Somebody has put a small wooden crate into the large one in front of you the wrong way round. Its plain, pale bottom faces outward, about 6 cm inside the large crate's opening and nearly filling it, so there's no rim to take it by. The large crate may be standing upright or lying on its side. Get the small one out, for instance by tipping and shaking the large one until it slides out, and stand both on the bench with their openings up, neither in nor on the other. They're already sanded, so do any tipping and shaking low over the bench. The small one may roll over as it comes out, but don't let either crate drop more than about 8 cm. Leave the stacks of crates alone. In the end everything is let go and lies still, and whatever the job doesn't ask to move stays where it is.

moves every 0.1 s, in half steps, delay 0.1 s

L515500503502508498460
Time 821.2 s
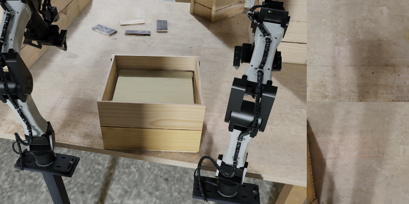C540 R580634455506589545598502482094 L409634489513588545598496479094

L530502509502514498460
L556504516505528495475
L578504524507540493495
L591506530508548490500
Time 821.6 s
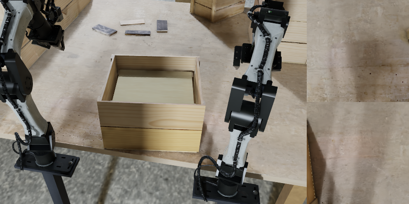C540 R580634455506589545598502482094 L414634490517588545595497470051

L600506532508552486500
L602506532510554486500
L603504532509554484500
L605502531511554484500
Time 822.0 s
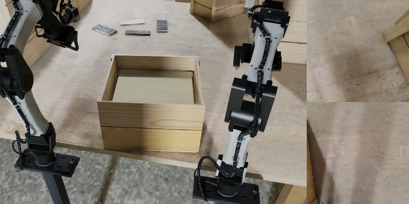C540 R580634455506589545598502482094 L428636494530586541585495448051

L605502529511554484500
L607498529511556484500
L607494529513556481500
L607490531513556481500
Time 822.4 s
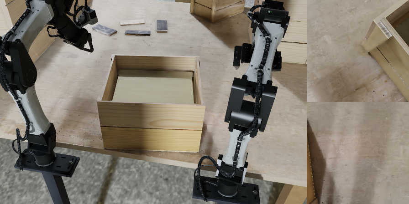C540 R580634455506589545598502482094 L440640497541585533572492431051

L607486529515556481500
L609486527516558479500
L608488525514558479500
L608492523514558479500
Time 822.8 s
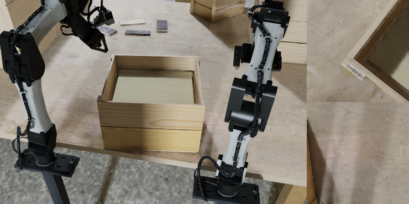C540 R580634455506589545598502482094 L456642502554581522549492413051

L608492521512558479500
L607496517512558479500
L600498514510556480500
L574496505507544482500
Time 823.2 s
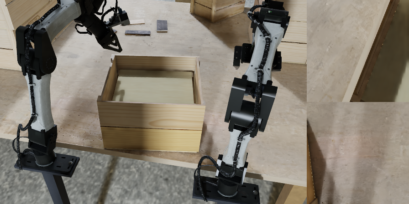C540 R580634455506589545598502482094 L470644507562578512525495403051

L563496499505538485500
L553496492501534486500
L553496490499532486500
L548502487496530489500
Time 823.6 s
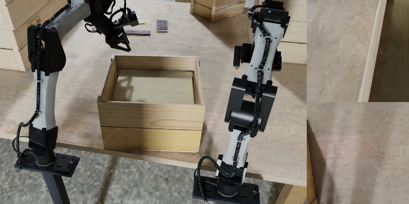C540 R580634455506589545598502482094 L478645510566575507510499401051

L540504484494526491500
L533502482494522491500
L529500480492520491500
L529500480492520491500
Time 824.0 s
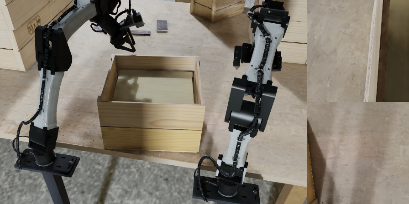C540 R580634455506589545598502482094 L481647511567574502503500400051

L532500484492520491500
L529504482492518491500
L523502480490516492500
L516500477490512492500
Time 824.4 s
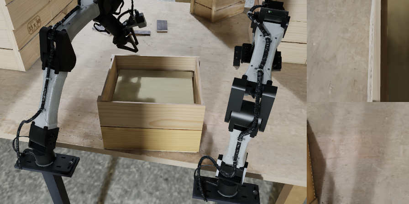C540 R580634455506589545598502482094 L484648512568574499497502400051

L514496479490510492500
L514496479490508492500
L514496479491508494500
L512496479491508494500
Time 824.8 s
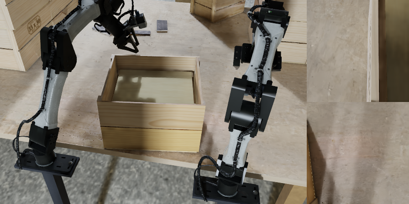C540 R580634455506589545598502482094 L484647511568573498496501400051

L511498482491508494500
L508498488493506495500
L505500493
hold
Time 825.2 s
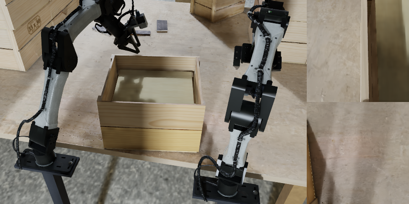C540 R580634455506589545598502482094 L486647509570571493493498400051

hold
hold
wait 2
L522514496500498502500
L545526490501498504500
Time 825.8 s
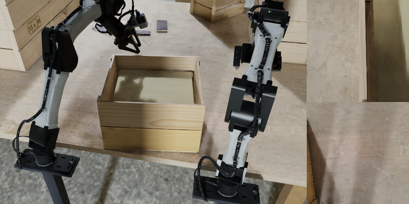C540 R580634455506589545598502482094 L486647509570571492492497400051

L563546488501498508495
L569556499504496509495
L544544516506490509500
L532550529504488511492
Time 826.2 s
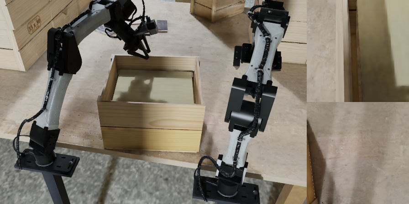C540 R580634455506589545598502482094 L498652503569572488486496401046

L528554529504486511492
L522550529504488511483
L517536525506490509487
L508526521505490507479
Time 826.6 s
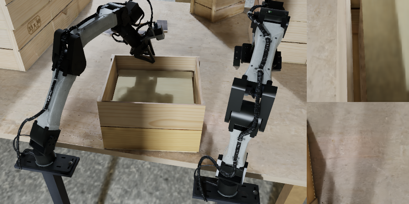C540 R580634455506589545598502482094 L501657504567574489488496401027

L504518520503490506484
L501516514501492506491
L499516506499494504500
L499516504499494504500
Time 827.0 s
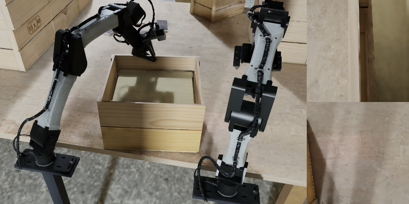C540 R580634455506589545598502482094 L502658506566575492490498401012

L499516504499494504500
L499514504499494504489
L499510504501496504489
L498508500499498504493
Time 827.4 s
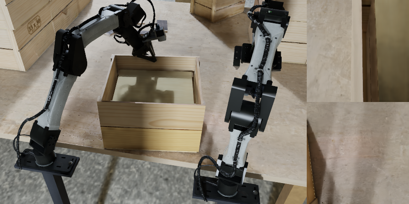C540 R580634455506589545598502482094 L502659507566575493491498400008

L498508500499498504493
L498508500499498504493
L484514513501494508493
L472520524505492513493
L448526540507486517493
L425530557510480521493
L428532552510480521493
L406530566510472521493
L385528582510462521493
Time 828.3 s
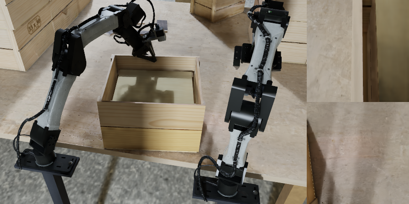C540 R580634455506589545598502482094 L502659507567574494492499400008

L359528595510452523493
L366528592509456525493
L380526585509460527493
L370526589509454527493
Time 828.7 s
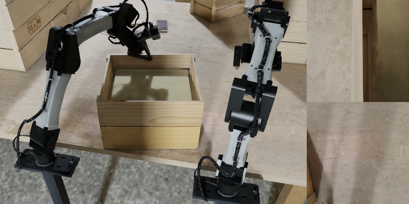C540 R580634455506589545598502482094 L496659511569573498499499400008

L378526579509458527493
L367526586507452527493
L377526582507456529493
L357526585507448529493
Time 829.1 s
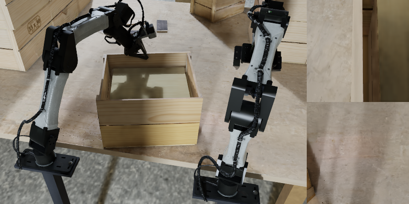C540 R580634455506589545598502482094 L493659513569572501504499400008

L362526580507452529493
L370526577505454529493
L356524581505448529493
L367524573505452529493
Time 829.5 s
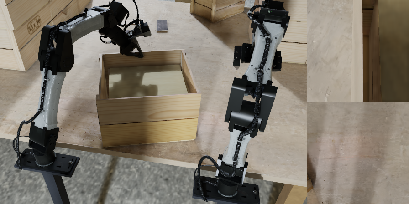C540 R580634455506589545598502482094 L488659516569572506509499400008

L372524568505454529493
L369524571505452529493
L347524575503446530493
L352524570503448528493
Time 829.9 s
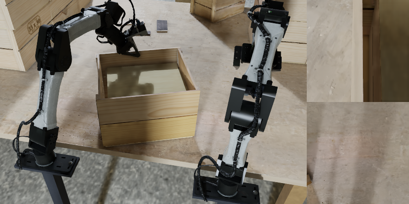C540 R580634455506589545598502482094 L484659517569572509514499401008

L362524568503450530493
L350522568503446530493
L363522562503450528493
L370524557501454528493
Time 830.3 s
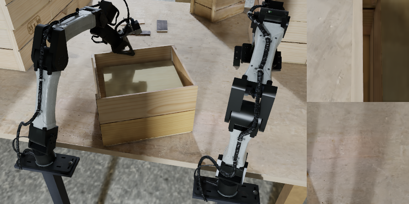C540 R580634455506589545598502482094 L478659520568572514522499402008

L365522560501452528493
L345522561501444528493
L348522559501446528493
L356522555501450528493
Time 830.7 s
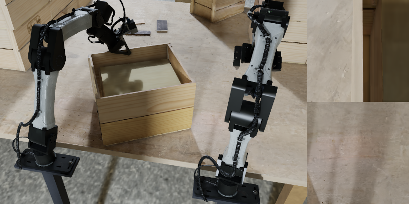C540 R580634455506589545598502482094 L473659522567572518528499404008

L346522557501446528493
L360522548499450529493
L352522548499448529493
L364522545499452529493
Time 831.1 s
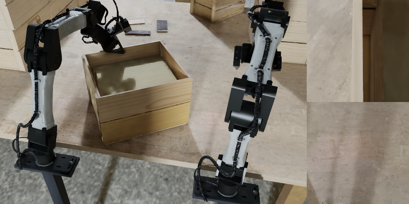C540 R580634455506589545598502482094 L467659524565572522534499406008

L344522545499446529493
L353522541497448529493
L361522540497452529493
L347520541497446529493
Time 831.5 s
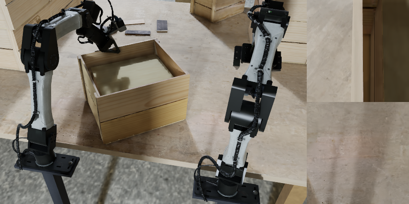C540 R580634455506589545598502482094 L462659526564573526540499408008

L356520537497450527493
L348520536497446527493
L358520534497450527493
L341520531497444527493
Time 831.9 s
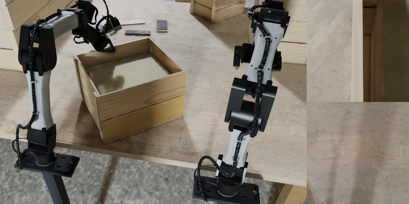C540 R580634455506589545598502482094 L457659527562573530545499411008

L353520529497448527493
L332520527497442527493
L347518528497448527493
L344520525495446527493
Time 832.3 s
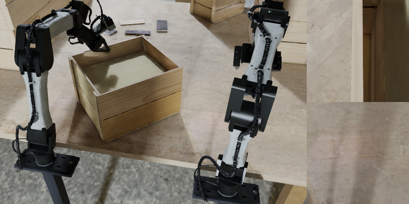C540 R580634455506589545598502482094 L450659529559573535552499414007

L331518523495442527493
L344520517495446525493
L359518516495450525493
L344518515495446527493
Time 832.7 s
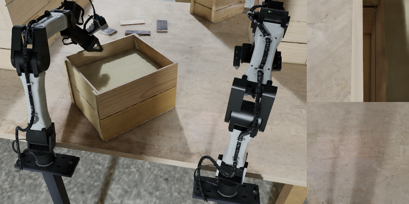C540 R580634455506589545598502482094 L443659530556573539558499419008

L343518511493446526493
L350518512493450526493
L333518509493444526493
L349516506493448526493
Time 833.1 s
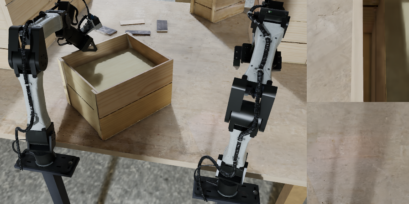C540 R580634455506589545598502482094 L436659531553573543564499423008

L335516498493444526493
L349516499493448526493
L349516497493448526493
L334516494493444526493
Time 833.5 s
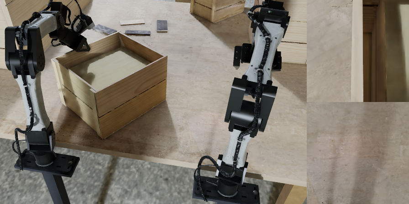C540 R580634455506589545598502482094 L430659531550573546569499427008

L348516492492448524493
L329516489490442524493
L348516490490448524493
L351514487490450524493
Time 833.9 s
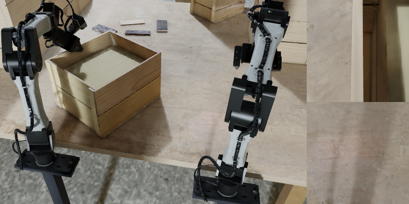C540 R580634455506589545598502482094 L421660530545574550575499434007

L340514481490446524493
L354514480490450524493
L336514473492444524493
L353514476492450524493
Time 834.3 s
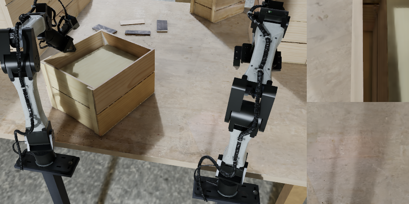C540 R580634455506589545598502482094 L413660530541574554580499440008

L355514476490450522493
L342512472490448524493
L357512474490452522493
L339512465490446522493
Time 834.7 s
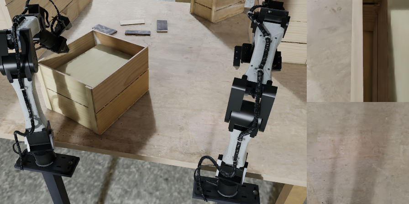C540 R580634455506589545598502482094 L406660529537574556584499446008

L356512468490450522493
L359512465490452522493
L348510461490450522493
L361510463490452522493
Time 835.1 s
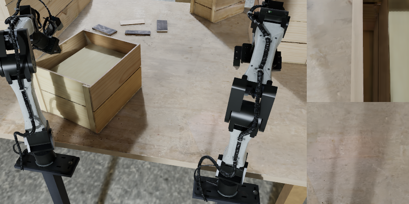C540 R580634455506589545598502482094 L398660527533574559588499452008

L343510456490448522493
L360510459490452522493
L364510458488454523493
L355508452488450523493
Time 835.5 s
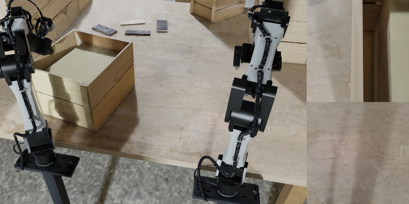C540 R580634455506589545598502482094 L391660526529574561591499459008

L346508447490448522493
L354508450490452522493
L371508453488456523493
L380508455488458523493
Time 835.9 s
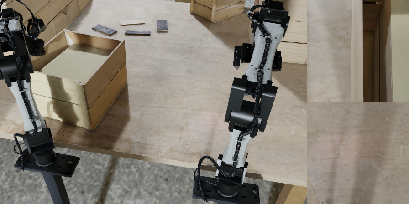C540 R580634455506589545598502482094 L382660524523574563594499467007

L382506455488458523493
L399504458489464518493
L411504459491468516493
L426502465490472514493
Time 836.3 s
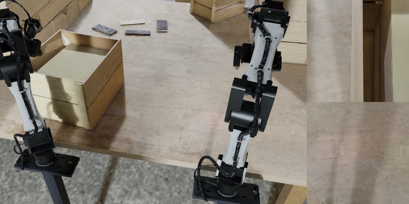C540 R580634455506589545598502482094 L380660523522574563595499468008

L431502466490474512493
L437502467492476512493
L443500468492478510493
L449500469493480507493
L454500470493482505493
L460498469492484503493
L460498471492484503493
L460498471492484503493
L460498471495484505493
L460496471495484505493
L460498471495484505493
L460498471492484503493
L460498471492484503493
L460498471492484503493
L460498471495484505493
L470468502507492507493
L477438531520500510493
L474406535530498519493
L469372540540496527493
L470350534543492535493
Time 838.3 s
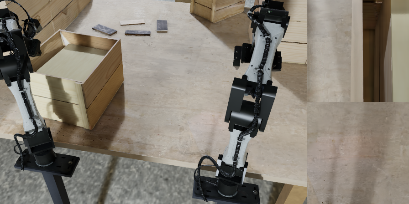C540 R580634455506589545598502482094 L380660523522575563595499468008

L467350532543492535493
L467352532545492532493
L465356533546494530493
L466358535546494530493
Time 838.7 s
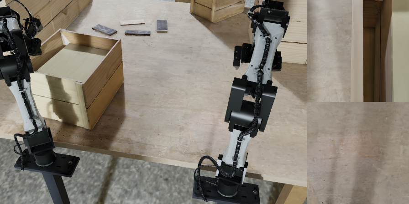C540 R580634455506589545598502482094 L380659523521576562595500468008

L466358535546494530493
L466358535546494530493
L464360535548494528493
L469342530551492535493
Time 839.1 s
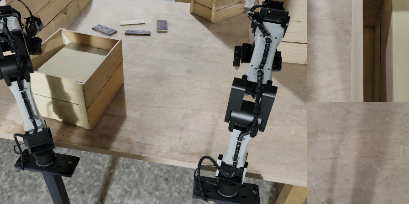C540 R580634455506589545598502482094 L381658523519577561595502468008

L467350529551492531493
L469362530548494528493
L479358530550494529493
L493350530551494533493
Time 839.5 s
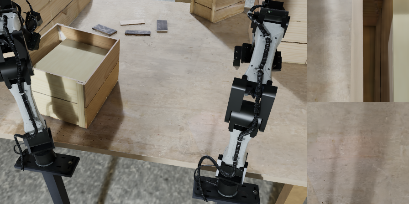C540 R580634455506589545598502482094 L379651521510576564595511471008

L496356533550498529493
L515348524551496533493
L530346517549494536493
L524356520549494532493
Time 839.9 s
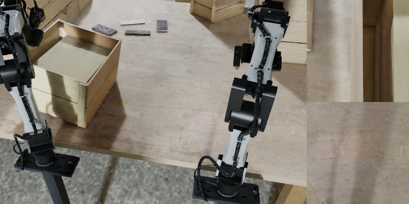C540 R580634455506589545598502482094 L384644520502575566594522472008

L531378513540496529493
L536406508531500525493
L551420501525502524493
L561436491517504525493
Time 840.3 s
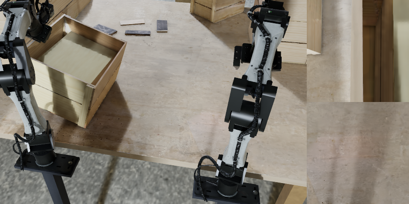C540 R580634455506589545598502482094 L392638517493573568590533473008

L568456483510506523493
L573478478502508522493
L558492481499508514493
L565504476493510518493
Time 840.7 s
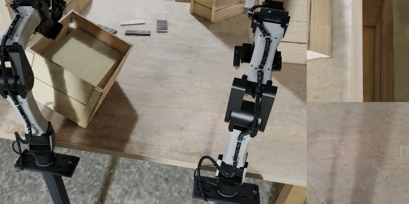C540 R580634455506589545598502482094 L402631514484569571585545475008

L574516470488512521493
L591524463482514526493
L568534469481512518493
L569534469481512520493
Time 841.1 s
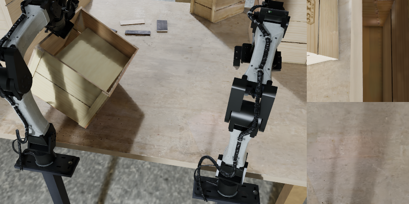C540 R580634455506589545598502482094 L412627512478564574579556475008

L574532470484512525493
L590526469485512531493
L594526470488510535493
L593528475490508536493
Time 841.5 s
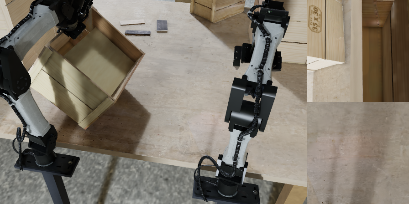C540 R580634455506589545598502482094 L423624507473559576572565475008

L590530479492508534493
L573534487489508528493
L563536490491506526493
L558538493490506524493
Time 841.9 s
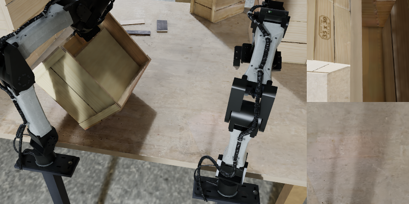C540 R580634455506589545598502482094 L434622504468552579563574477008

L556540494490506524493
L552540496490506524493
L548540497490506522493
L545540500490506520493
